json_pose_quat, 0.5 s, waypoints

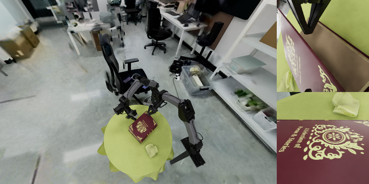R 354 -19 83, -35 78 -51, 91 41 0, 0. L 230 -36 108, 79 24 -57, -28 -69 -67, 28. Camera 476 373 985, -22 -60 -77, -94 35 0
{"right": {"position": [0.354, -0.019, 0.083], "rotation": [0.414, -0.471, -0.731, -0.269], "gripper": 0.000}, "left": {"position": [0.230, -0.036, 0.108], "rotation": [0.272, -0.837, 0.288, -0.376], "gripper": 0.028}}

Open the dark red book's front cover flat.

{"right": {"position": [0.356, -0.007, 0.048], "rotation": [0.417, -0.477, -0.726, -0.269]}, "left": {"position": [0.225, -0.032, 0.109], "rotation": [0.259, -0.850, 0.262, -0.377]}}
